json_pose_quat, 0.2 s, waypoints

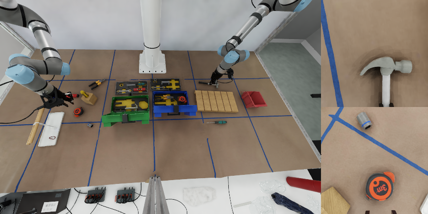R 491 -584 107, 0 0 -100, 51 -86 0, 34. L 268 543 20, 0 0 -100, 98 -19 -1, 10. Camera 856 -3 807, -42 7 -91, 6 100 5
{"right": {"position": [0.491, -0.584, 0.107], "rotation": [0.001, 0.964, 0.266, -0.002], "gripper": 0.034}, "left": {"position": [0.268, 0.543, 0.020], "rotation": [0.003, -0.770, -0.638, 0.000], "gripper": 0.010}}

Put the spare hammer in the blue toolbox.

{"left": {"position": [0.268, 0.542, 0.058], "rotation": [0.004, -0.769, -0.639, 0.000], "gripper": 0.000}}
